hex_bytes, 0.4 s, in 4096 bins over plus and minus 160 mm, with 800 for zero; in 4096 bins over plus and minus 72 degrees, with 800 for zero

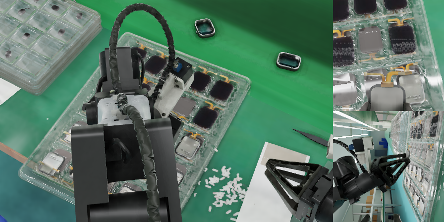R 162 742 434, -78 4 63, 8 100 4, 24. L 2 800 551, 37 80 47, 79 0 -61, 33. Camera 864, 0 81 59, 100 0 0

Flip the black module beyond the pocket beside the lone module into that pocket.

800800800800800800BD47957E388C8537E4787C03
